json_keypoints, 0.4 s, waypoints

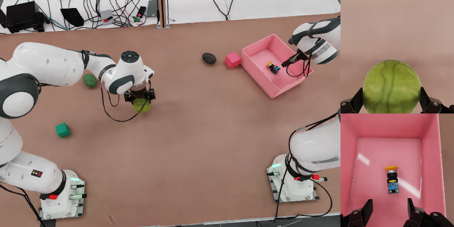R 530 -631 130, 30 16 -94, 47 -88 0, 60. L 372 148 84, 0 0 -100, 2 -100 0, 85. Camera -216 18 1115, 45 -1 -89, -7 -100 -2
{"right": {"points": [493.9, -650.6, 242.6, 511.1, -596.0, 129.7, 549.0, -666.8, 129.8]}, "left": {"points": [371.7, 147.7, 204.4, 372.9, 95.4, 84.2, 370.3, 200.9, 84.6]}}

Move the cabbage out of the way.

{"right": {"points": [493.4, -650.9, 242.6, 510.1, -596.5, 129.7, 547.9, -667.1, 129.6]}, "left": {"points": [348.6, 261.2, 226.7, 348.1, 228.6, 106.6, 347.3, 294.5, 106.8]}}
